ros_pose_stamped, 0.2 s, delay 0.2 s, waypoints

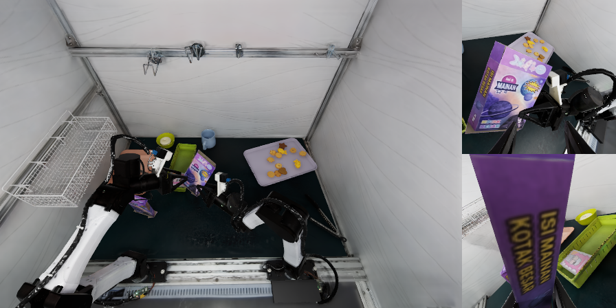R 294 69 191, 57 81 11, 71 -43 -56, 26. L 261 128 323, 46 -79 -42, -67 -61 42, 50. Camera -125 -41 927, 63 -2 -78, -2 -100 1
right_pose: {position: {x: 0.2942, y: 0.0691, z: 0.1908}, orientation: {x: -0.657, y: -0.116, z: -0.530, w: 0.523}}
right_gripper: {position: 0.0263}
left_pose: {position: {x: 0.2609, y: 0.1276, z: 0.3225}, orientation: {x: 0.808, y: -0.236, z: 0.392, w: 0.372}}
left_gripper: {position: 0.0498}

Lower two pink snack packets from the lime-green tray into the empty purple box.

right_pose: {position: {x: 0.2746, y: 0.0895, z: 0.1308}, orientation: {x: -0.668, y: -0.269, z: -0.570, w: 0.396}}
right_gripper: {position: 0.0207}
left_pose: {position: {x: 0.2650, y: 0.1315, z: 0.3165}, orientation: {x: 0.791, y: -0.400, z: 0.394, w: 0.242}}
left_gripper: {position: 0.0340}
